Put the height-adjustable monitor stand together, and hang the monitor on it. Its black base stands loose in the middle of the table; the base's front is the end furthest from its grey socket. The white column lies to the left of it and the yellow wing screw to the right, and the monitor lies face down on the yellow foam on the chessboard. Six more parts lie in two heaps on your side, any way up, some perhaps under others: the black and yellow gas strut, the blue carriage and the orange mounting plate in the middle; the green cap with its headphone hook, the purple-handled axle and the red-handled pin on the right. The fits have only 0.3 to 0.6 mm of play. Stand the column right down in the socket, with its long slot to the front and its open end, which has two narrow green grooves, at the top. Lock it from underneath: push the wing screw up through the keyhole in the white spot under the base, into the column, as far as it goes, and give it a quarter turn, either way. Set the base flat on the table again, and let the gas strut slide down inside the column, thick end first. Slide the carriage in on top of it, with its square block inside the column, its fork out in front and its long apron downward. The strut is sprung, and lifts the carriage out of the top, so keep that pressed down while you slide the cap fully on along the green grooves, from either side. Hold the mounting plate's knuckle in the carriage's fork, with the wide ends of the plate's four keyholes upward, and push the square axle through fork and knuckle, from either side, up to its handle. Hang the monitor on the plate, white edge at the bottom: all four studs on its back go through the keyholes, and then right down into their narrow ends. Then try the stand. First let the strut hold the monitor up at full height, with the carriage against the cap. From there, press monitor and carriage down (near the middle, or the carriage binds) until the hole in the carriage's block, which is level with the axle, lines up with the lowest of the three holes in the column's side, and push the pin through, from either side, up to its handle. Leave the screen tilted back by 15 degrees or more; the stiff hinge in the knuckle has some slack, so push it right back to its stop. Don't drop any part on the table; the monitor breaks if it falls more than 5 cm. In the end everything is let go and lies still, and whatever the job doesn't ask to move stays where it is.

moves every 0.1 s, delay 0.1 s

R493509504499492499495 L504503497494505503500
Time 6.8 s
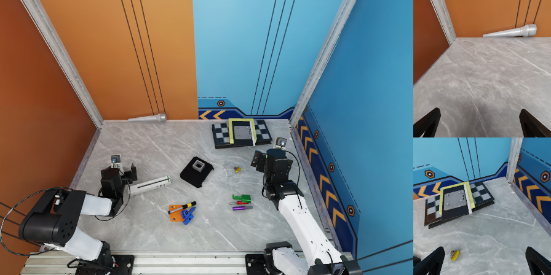C550 R560671368520546587595511472093 L400702376480535591598511518093

R486518508499484498495 L509506494488510506500
R479526511498477497492 L513506492483514508495
R475526513499474496494 L515504492481517509495
R472521515501472496492 L515507491479518510495
R471518516503471496495 L515512487477519510500
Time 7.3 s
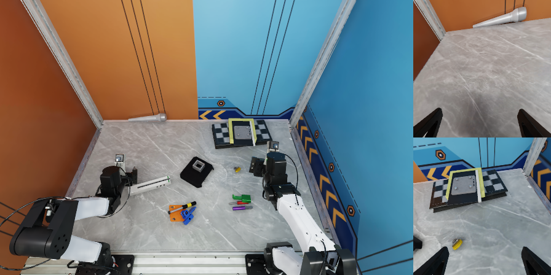C550 R555681369504551586599508491082 L404703374488547587598519504088

R472517515504471496492 L515514485477519510500
R472517514504470496494 L515513484477519510500
R472518513504470496492 L515509484478519510495
R472519512503470496495 L515507483478520510495
R473521511502471496492 L515504484480519510495
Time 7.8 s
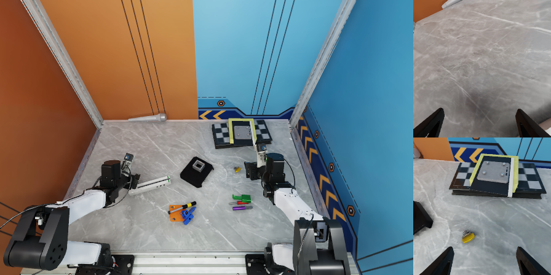C550 R547693373478554581597504523071 L408706371498568573593528476083

R474521510502472496494 L514503484481519509500
R476519512503472497492 L514503485481519509500
R477516514504473497495 L515503485481519509500
R478515516503474498493 L515505485480518509495
R479516516502476498495 L515507483479518508495
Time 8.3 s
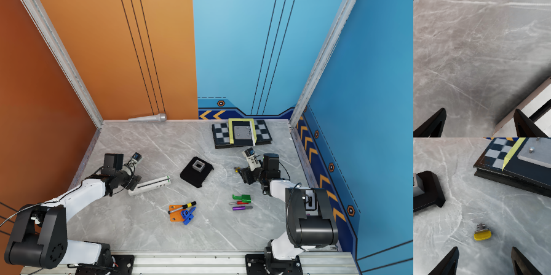C550 R540707375457560567585503552059 L413706368503582557582530452078

R486508513502484499500 L514507483479518508500
R493502508501491500500 L513506483479518508500
R496497503501496501500 L513505482479518509500
R497496503501497501500 L513504482479518509500
R498497502 L512504481479518509493
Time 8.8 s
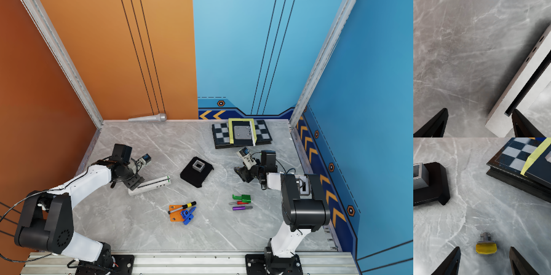C550 R537711378449561561577501563056 L418707366504593537567525430075

R498497502 L510504481479517509493
R498497502 L509504482479516509495
R498497502 L509503484480516509500
R499498502 L508502486482515509500
L507502486484514509500
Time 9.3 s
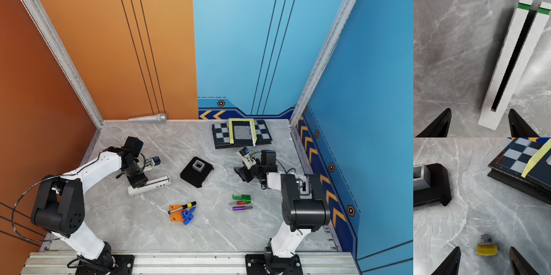C550 R536710379448560561576501565056 L424707364501599516550513414067

L505502486485512508500
R500502499 L504502487486511508495
L504501488487510507495
L504501488487510507500
L502501488489508506500
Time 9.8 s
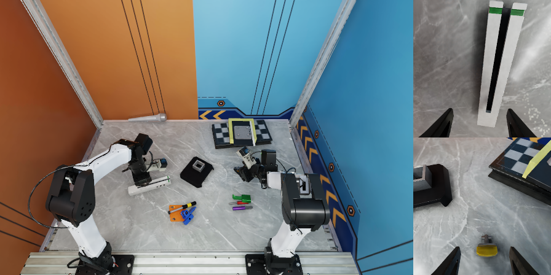C550 R536710379447560560576502565056 L428708363495600503537505407063

L499500489491505505500
L496500489493503504500
L496499491495502503500
L497499493496502502500
L497500493496502502500
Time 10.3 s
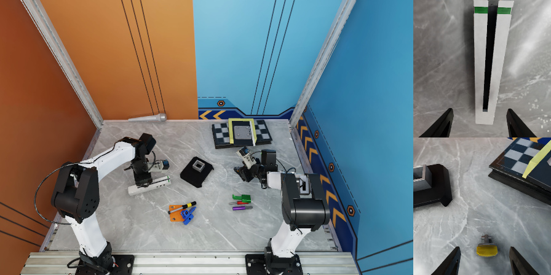C550 R536710379447560560576502565056 L429708362493600498533501405063

L498500495496501502500
L499500496497501501500
L499500498
hold
hold
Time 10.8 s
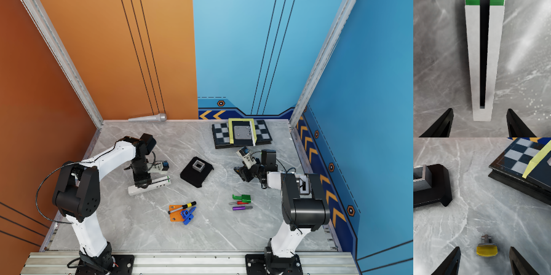C550 R536710379447560560576502565056 L428708361491599495531498405063

hold
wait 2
R501505504502499500500 L502509503502500500500
R501511507503499500500 L503518505504500499500
R501516507 L501525503503500499500
R500515506 L499528499
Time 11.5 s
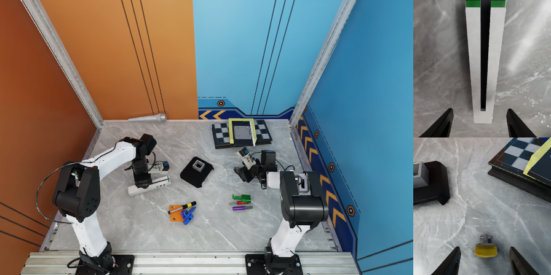C550 R536714379447560560576502565056 L429710361491600496531499405063

R500509504503499500500 L499522500
R499508501 L499518501501500500500
R499508499 L499515502
R499509498 L498515500
R498511496500499500500 L497515498
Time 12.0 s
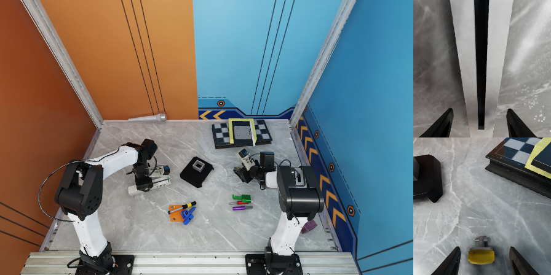C550 R537718381447560561576501565056 L428717361491600496531499405063

R498509495 L497512498
R498510494 L497512499
R498511494 L497513499499499501500
R498511493 L497513498
R498509493 L498511498
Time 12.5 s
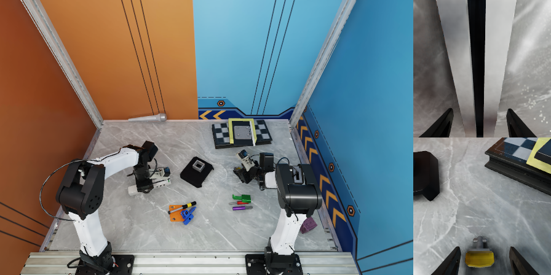C550 R537720382447559561576501565056 L428719360491600496530499405062

R498506494 L498507499
R498504495 L498505499
R498505494 L498505498
R498505494 L498505498
R498504495 L498504498
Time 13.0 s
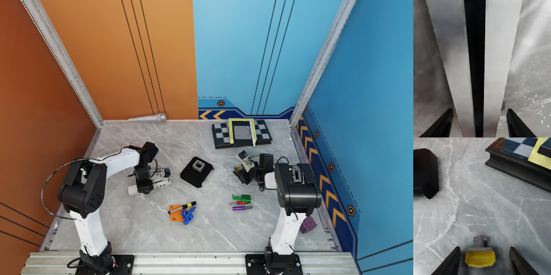C550 R537721381447559561576501565056 L428721360490599495530498405062

R498503496 L499503499
R499501498
hold
hold
hold
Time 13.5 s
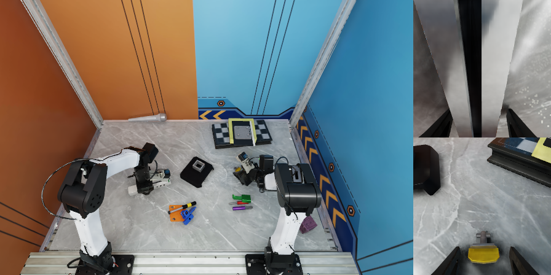C550 R536722380447560560576501565056 L428722360490599495530498405062

R500500500499499500462 L500500500500500500460
R500500500499500500462 L500500500500500500460
R500500500499500500480 L500500500500500500478
R500500500499500500487 L500500499500500500487
R500500500499500500487 L500500499500500500487
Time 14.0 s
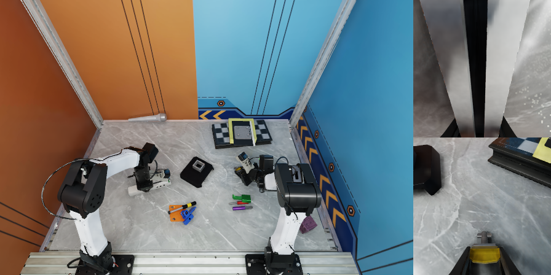C550 R536722380447559560575501566031 L428722360490599495530498405034

R500500500499500500487 L500500499500500500487
hold
hold
hold
hold
hold
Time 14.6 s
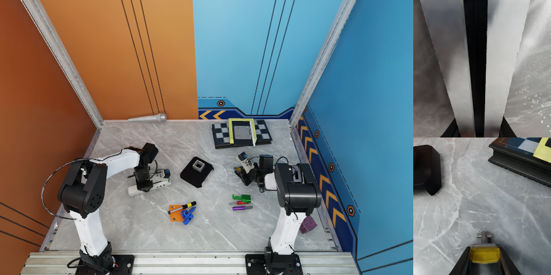C550 R536722380447560560575501566031 L428722360490599495530498405034

hold
R499489498499500501490 L501487498499499499490
R497477497498500501490 L503475496
R484470494502496504490 L510471501502497494490
R472463495507492506490 L517467508507496490490
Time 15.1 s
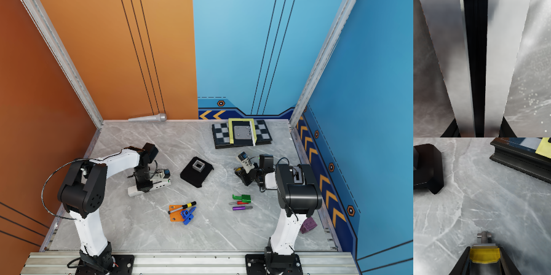C550 R536721379446562558575504566031 L428721359490599494531497405034

R463464496511489508490 L523466516512495486490
R457469491511488509490 L528466520514495484490
R456471488511488510490 L531469521515495483490
R455470488512488510490 L533471520515495482490
R455469488512488510490 L534472520516495481490
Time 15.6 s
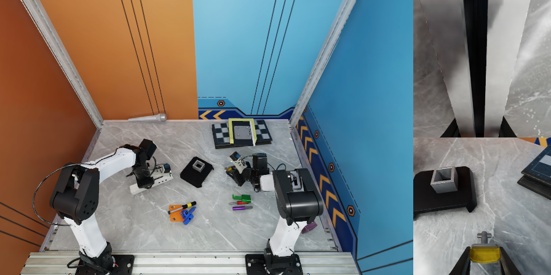C550 R523714374434554552565505576031 L432714361501600502537501407034

R455469488512488510490 L534471520516494481490
R457471487511488509490 L533470521516494481490
R472477492509492507490 L537467523518494479490
R486483496507496504490 L541464525520493477490
R496486500505499503490 L544460527522493475490
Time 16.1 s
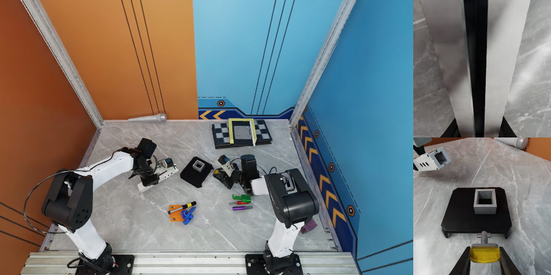C550 R508710369423546545552504585031 L441710364516598515546506411034

R498487501505500503490 L546457530523493473490
R497487501505500503490 L547454532524492473490
R497487501505500503490 L547452533525492472490
R498487501505500503490 L548449533525492472490
R497487500505500503490 L547446533526492471490
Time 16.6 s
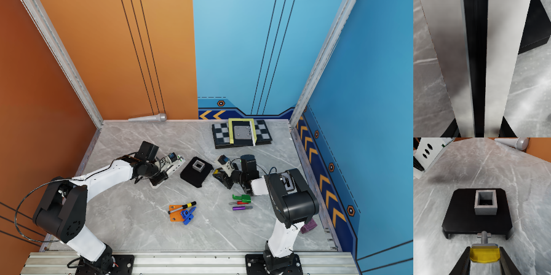C550 R508709369423546545552504585031 L452705368534588534557510418034

R498488501504500502490 L546442534527492471490
R498489502504500502490 L546439534528492470490
R498494501 L535443530524494476490
R498498500 L534441530525493476490
R499501499 L534439531526492476490
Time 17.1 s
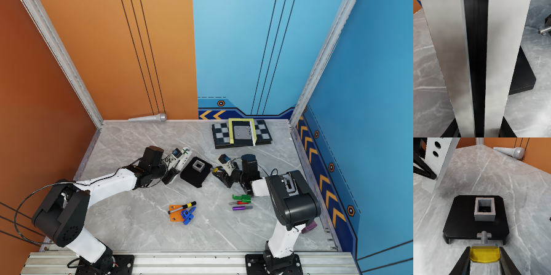C550 R508706369422542547553502585031 L464700372548571551567509426034

R500502499 L538437530528491474490
R501502499 L540436530529491472490
R501502499 L539438531528490471490
L536440530528489471490
L535438528528489471490
